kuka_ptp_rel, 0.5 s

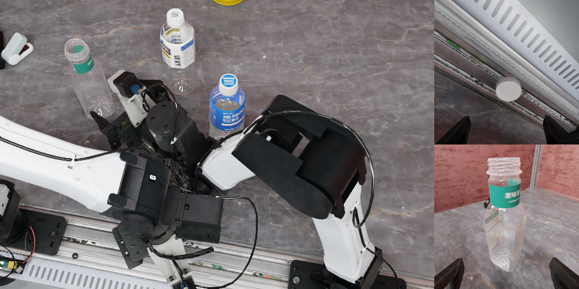R joints 64 115 47 57 7 3, 240 153 112, 53 83 -18, 84 -54 -1, 89. L joints -87 95 66 -60 -2 53, 13 19 66, 2 1 -100, -61 79 -1, 77. Camera -171 -105 847, 44 8 -90, 18 -98 1

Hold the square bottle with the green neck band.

R: PTP_REL {A1 0.07, A2 -0.65, A3 0.08, A4 -0.18, A5 0.23, A6 0.34}
R: GRIP(90.6)
L: PTP_REL {A1 -0.13, A2 -0.06, A3 0.03, A4 0.04, A5 -0.11, A6 -0.34}
L: GRIP(76.1)
